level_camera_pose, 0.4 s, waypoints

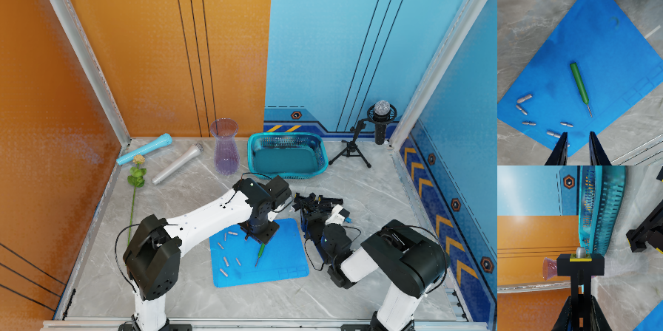R 181 792 488, -29 11 95, 5 99 -10, 16. L 36 782 380, 9 99 10, 77 -1 -63, 22. Camera 900, 0 77 64, 100 -1 0
R545698372471511595505599490016 L509695345509599510577499437022

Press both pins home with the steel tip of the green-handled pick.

R548698373473510596505599491000 L512707345509599507591495459022
